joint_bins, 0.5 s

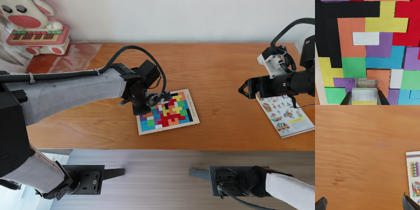R joints -12 76 60 -49 -10 -19, 308 -343 152, 44 9 -89, 17 -98 -1, 92. L joints -41 110 73 -44 3 38, 280 56 34, 8 -14 -99, -98 -20 -5, 29. Camera 53 -1 558, 42 1 -91, 1 -100 0

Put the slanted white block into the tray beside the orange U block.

128 128 128 128 128 128 254 128 128 128 129 127 127 61
